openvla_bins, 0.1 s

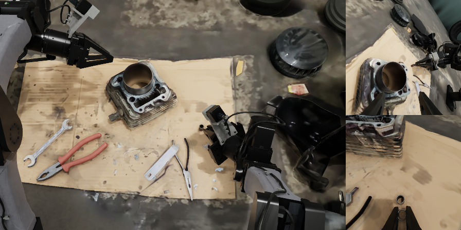R 95 42 888, -51 -36 78, 78 -58 24, 12. L -162 -144 811, 90 17 40, 32 37 -87, 49. Camera 868, 0 -41 -91

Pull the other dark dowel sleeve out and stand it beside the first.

128 128 127 129 128 128 0 128 128 128 128 128 128 139
